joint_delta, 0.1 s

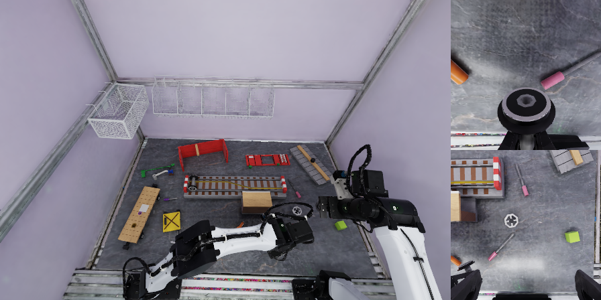R joints -4 61 72 -76 -1 -5, 226 -315 238, 43 0 -90, 0 -100 0, 92. L joints -75 125 102 -52 -3 -98, 136 -161 64, 11 -24 -96, 39 -88 26, 15. Camera -51 50 859, 64 1 -77, 3 -100 1

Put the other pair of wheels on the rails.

L527443506397514539485
